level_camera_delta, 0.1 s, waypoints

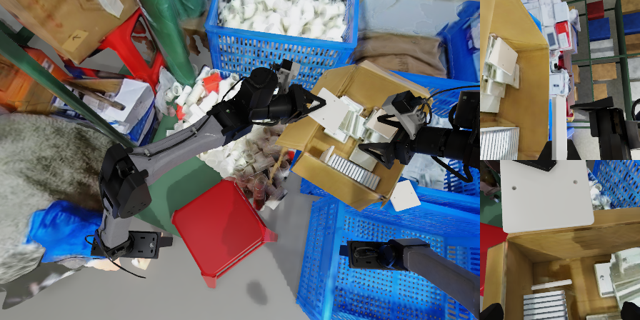R 309 527 236, -59 66 46, 64 3 77, 91. L 186 522 313, 97 19 17, 21 -97 -13, 9. Camera 803, -2 95 31, 100 2 0

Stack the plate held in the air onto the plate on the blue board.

R431468550518492507501 L500500500500500500491
